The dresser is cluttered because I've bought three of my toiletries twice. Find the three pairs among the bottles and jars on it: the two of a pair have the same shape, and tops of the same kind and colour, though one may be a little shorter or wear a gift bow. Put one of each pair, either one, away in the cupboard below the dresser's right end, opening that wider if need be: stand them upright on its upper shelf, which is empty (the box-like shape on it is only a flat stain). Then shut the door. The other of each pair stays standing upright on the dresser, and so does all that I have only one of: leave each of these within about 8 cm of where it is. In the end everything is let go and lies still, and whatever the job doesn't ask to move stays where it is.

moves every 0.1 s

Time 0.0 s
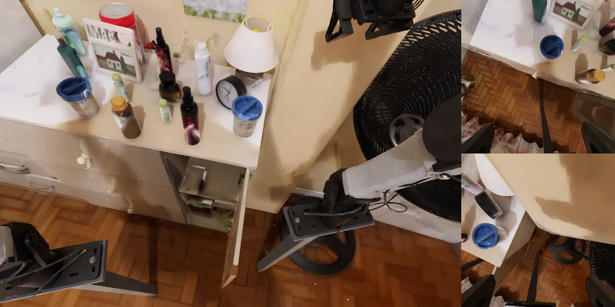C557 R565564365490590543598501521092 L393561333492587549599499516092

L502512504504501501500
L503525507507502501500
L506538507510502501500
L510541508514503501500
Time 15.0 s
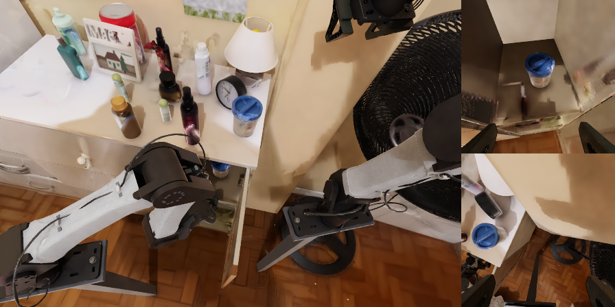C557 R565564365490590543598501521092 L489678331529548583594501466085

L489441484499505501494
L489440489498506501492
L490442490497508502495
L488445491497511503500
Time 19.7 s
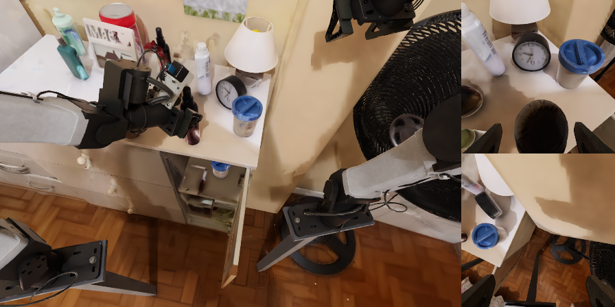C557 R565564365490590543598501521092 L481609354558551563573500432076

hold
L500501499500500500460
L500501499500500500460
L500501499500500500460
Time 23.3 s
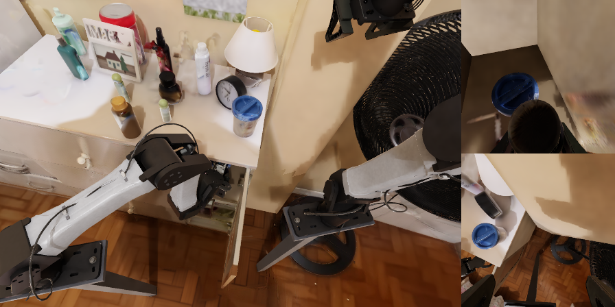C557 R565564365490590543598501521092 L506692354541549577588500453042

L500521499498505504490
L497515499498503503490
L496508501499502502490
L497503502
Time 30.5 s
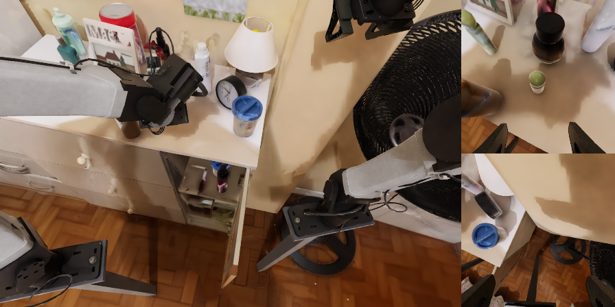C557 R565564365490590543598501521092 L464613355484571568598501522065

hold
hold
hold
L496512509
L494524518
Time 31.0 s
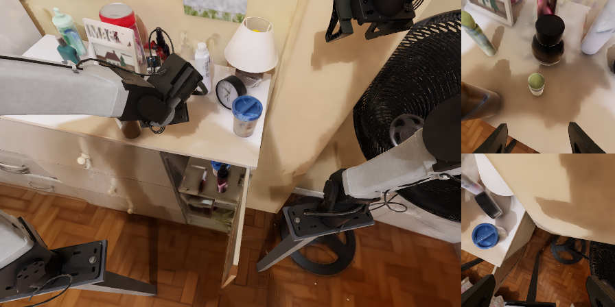C557 R565564365490590543598501521092 L463614358484570569597499524065

L491537526
L489546527497503503500
L490544522495504504500
L492539516494505504500
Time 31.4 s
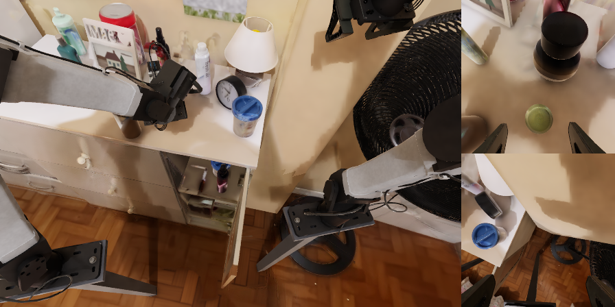C557 R565564365490590543598501521092 L459626369481570569596500527065

L497528510496505502500
L501518510498505501500
L503509505499505500500
L504505502498505500500
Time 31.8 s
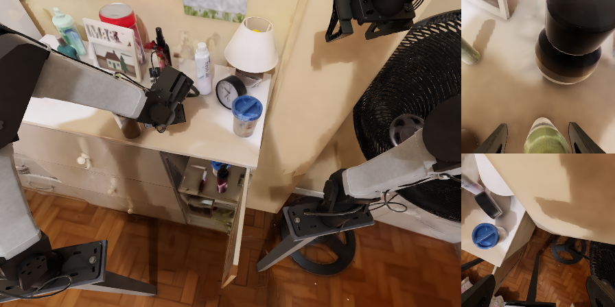C557 R565564365490590543598501521092 L458632372481571568597501526065

L505501500499504500500
L505501500499504500500
L505501500499504500500
L505501500499503500500
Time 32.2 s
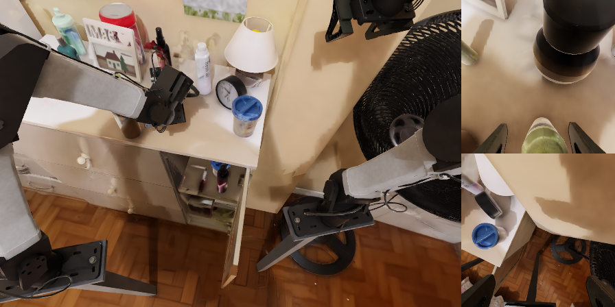C557 R565564365490590543598501521092 L458632372482571568597502524065

L504501500
L503500500
L502501500
hold
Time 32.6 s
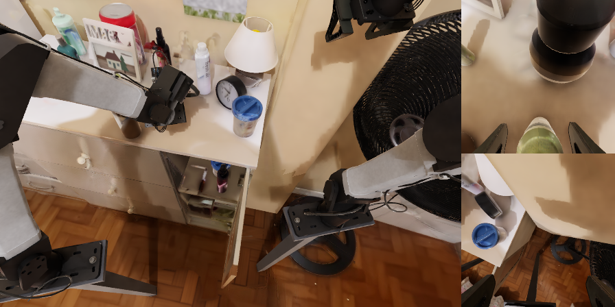C557 R565564365490590543598501521092 L459632372483572568597502523065

hold
hold
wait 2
L500500500500500500460
L501500500500500500460
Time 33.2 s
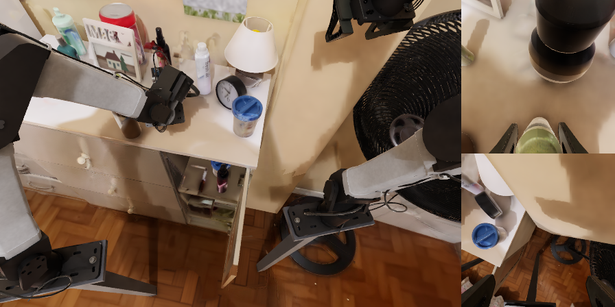C557 R565564365490590543598501521092 L459632372483572568597502523035

L500500499500500500460
L500500500500500500474
L500500499500500500475
L500500499500500500475
L500500500500500500475
L500484496
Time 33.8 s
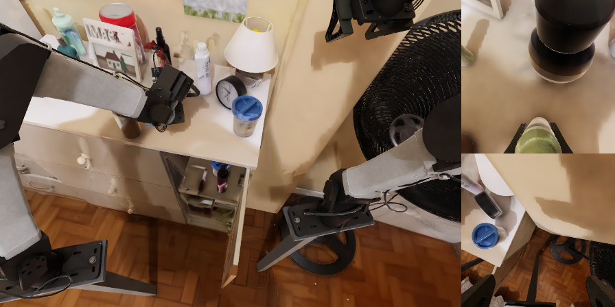C557 R565564365490590543598501521092 L459632372483572567597502523025

L501467491
L501456473502502499490
L504445460506503497490
L504454443507503497490
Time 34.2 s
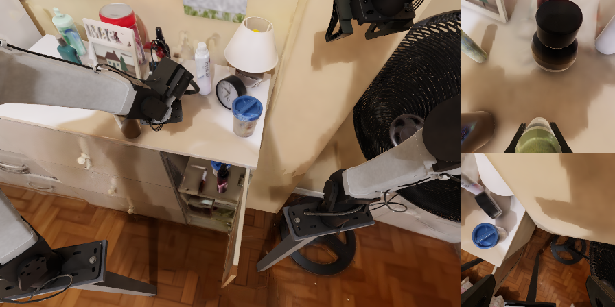C557 R565564365490590543598501521092 L460621363486572567598503518025

L498475433505502498490
L493500430504501500490
L491513432504500501490
L493530444505500500490
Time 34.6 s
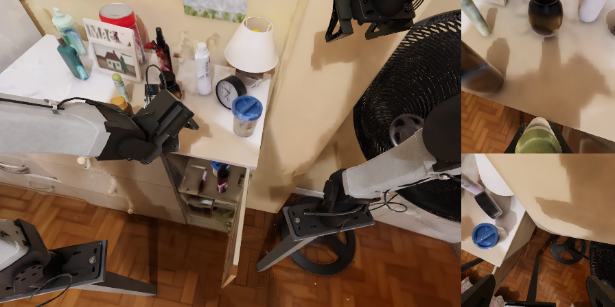C557 R565564365490590543598501521092 L463622340492571570600502509025

L495541457506499499490
L494553470505499500490
L494564477504499503490
L492570481502499505490
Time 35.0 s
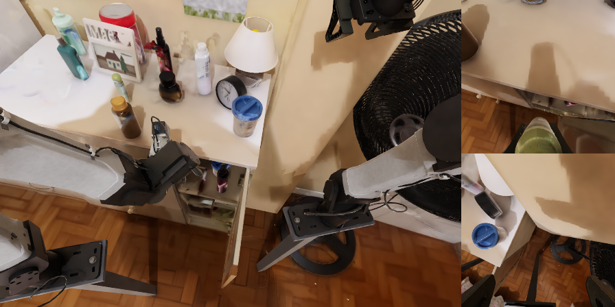C557 R565564365490590543598501521092 L467639332498567574600497505025

L491570482502500506490
L492568486503501505490
L492568488502501506490
L492568492501501507490
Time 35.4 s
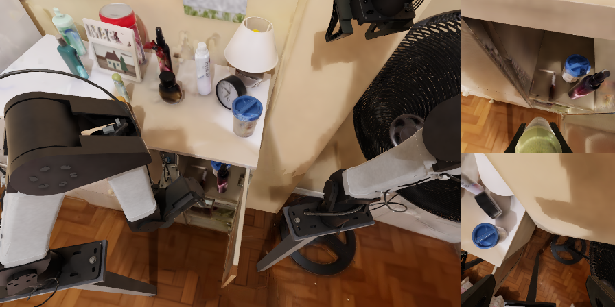C557 R565564365490590543598501521092 L469664328500566576600498501025

L499564498502502505490
L508558511502503503490
L510556518501504504490
L513551529499505505490
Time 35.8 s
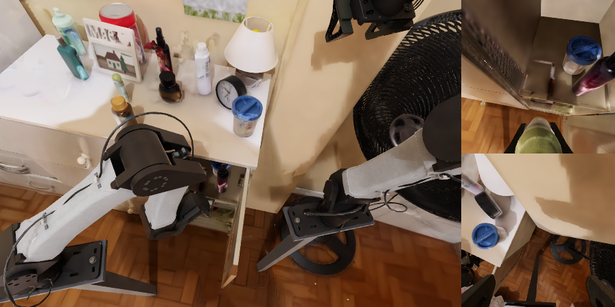C557 R565564365490590543598501521092 L474686332503564577600498498025

L514547538496505504490
L515543544495506504490
L516542545493507504490
L513547539492508504490
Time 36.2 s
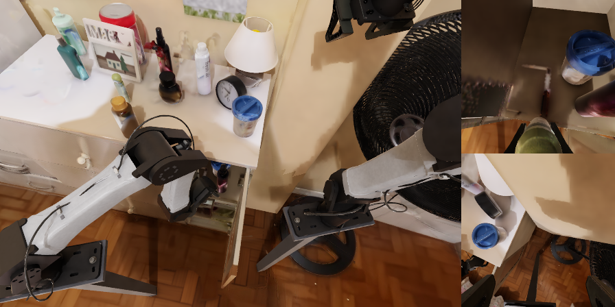C557 R565564365490590543598501521092 L480700348504567574600499495025

L511550534493508503490
L505546520494507503490
L499540507495505503490
L497528499496504503490
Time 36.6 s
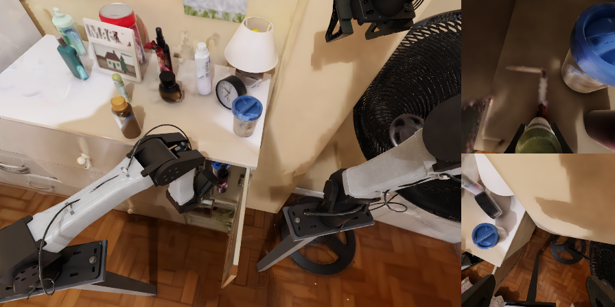C557 R565564365490590543598501521092 L483715356507570571600500490025

L496520498498502502490
L496511498
L495506499
L495503499
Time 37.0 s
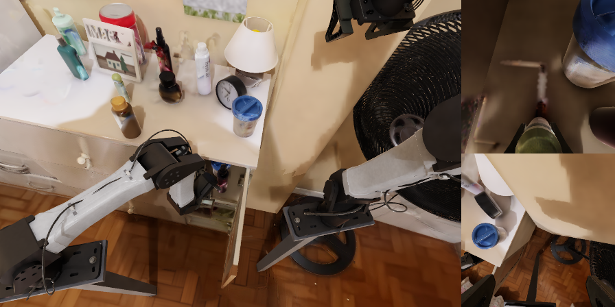C557 R565564365490590543598501521092 L484718355508571570599500489025

L495502499
L495502499
L494502499
L495502499
L495502498
L496502497
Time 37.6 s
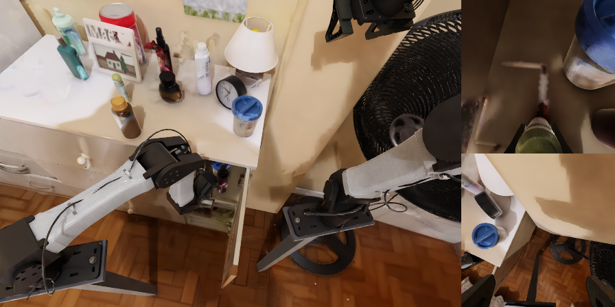C557 R565564365490590543598501521092 L483718356507571570599501489025

L497502497
L497502497
L497502497
L497502497
L498502498
L499501499
hold
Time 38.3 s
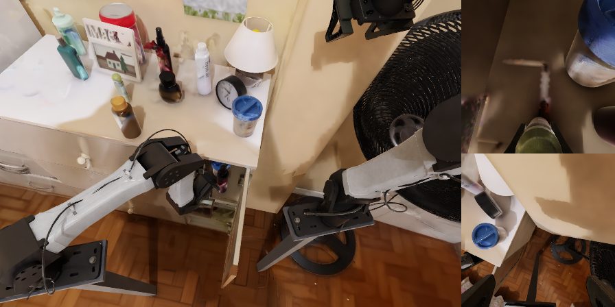C557 R565564365490590543598501521092 L483718355507571570599501489025

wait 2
L500500500500500500527
L500500500500500500527
L500500500500500500522
hold
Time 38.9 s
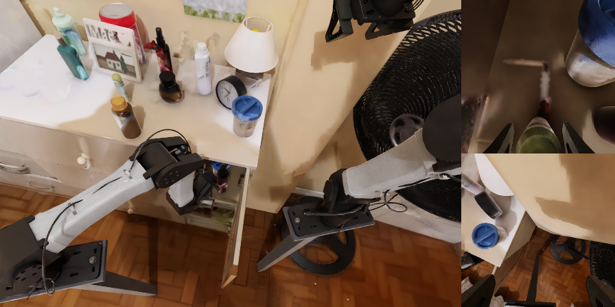C557 R565564365490590543598501521092 L483718355507571570599501489052

hold
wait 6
L498486486
L497472472
L501453464500499499500
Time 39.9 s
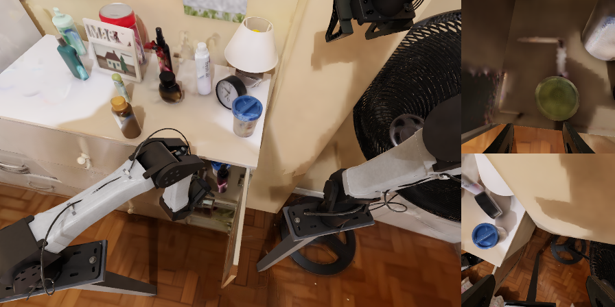C557 R565564365490590543598501521092 L475719345502576565599507488052

L516434469504498495500
L524423475506497493489
L519425473506495494489
L512429469503494496484
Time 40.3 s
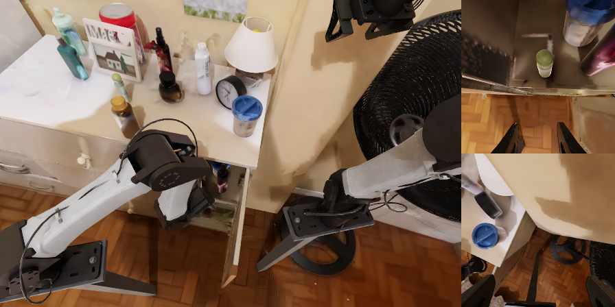C557 R565564365490590543598501521092 L476700331502578563598510485039

L510430468502493497490
L514427472502493495485
L519424476503492493489
L523425478502492493484
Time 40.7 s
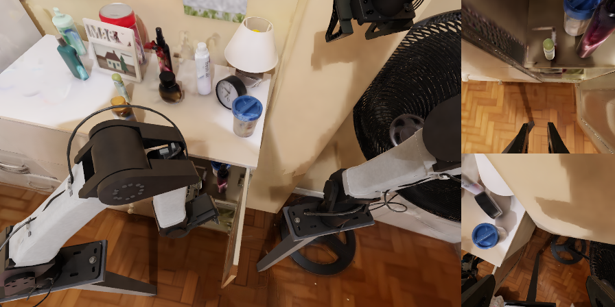C557 R565564365490590543598501521092 L474680317494581558597518486018

L526426479502491492489
L531429479501491491485
L536431480501491490489
L545431479501491488500
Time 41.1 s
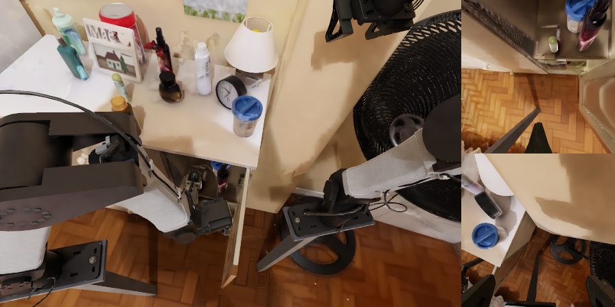C557 R565564365490590543598501521092 L477661308485583554597524490000

L549430476500491487500
L552432472498490487500
L553433469497490487500
L558440465496490486500
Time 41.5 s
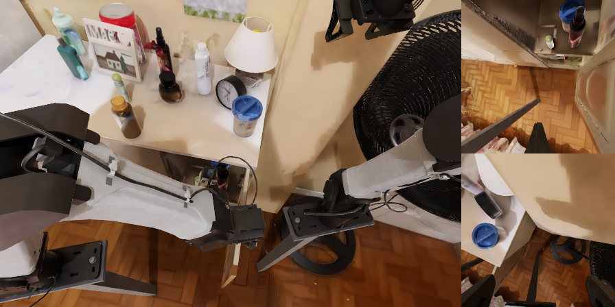C557 R565564365490590543598501521092 L487642298479584549596527495000

L561445462495490486500
L566461459494490488500
L567479457493490491500
L564499454493491494500
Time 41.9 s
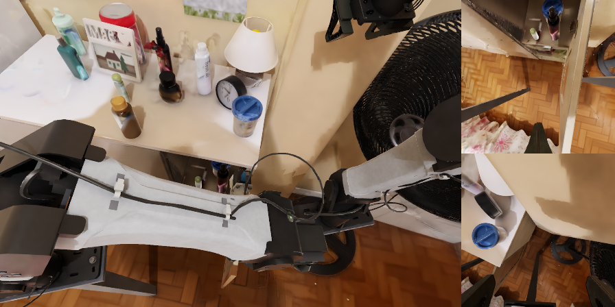C557 R565564365490590543598501521092 L506629286481588543598522499000

L563506454493491494500
L555520455493492494500
L547533458493492494500
L522547467495492496500
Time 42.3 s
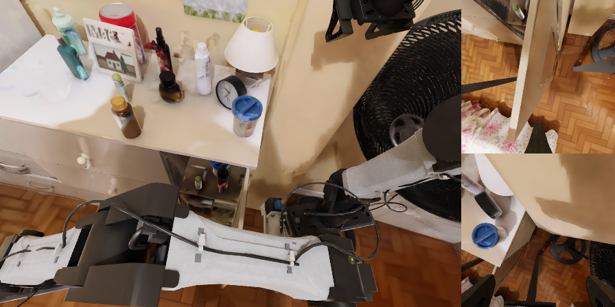C557 R565564365490590543598501521092 L522639274480591536598521503000

L502555476496493497500
L493549485498495497500
L488543491499496500500
L492526493
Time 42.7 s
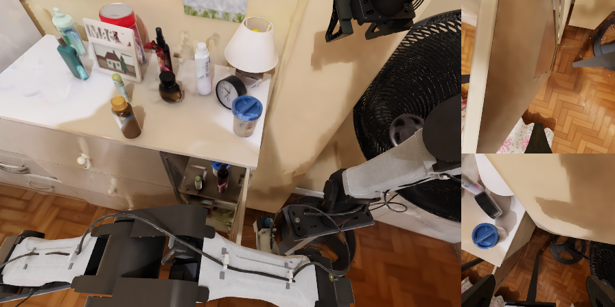C557 R565564365490590543598501521092 L521655270480592533598519506000

L496512494
L500503494
L502501494
L502501494
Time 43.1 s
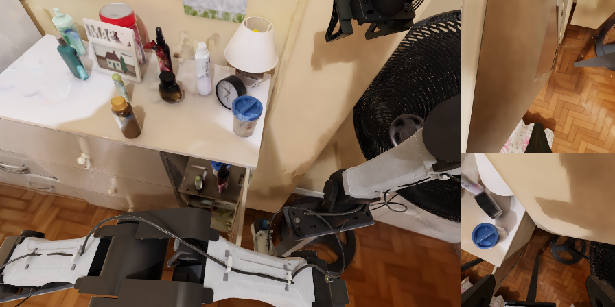C557 R565564365490590543598501521092 L520657270480592532598519507000

L501501495
L501500497
hold
hold
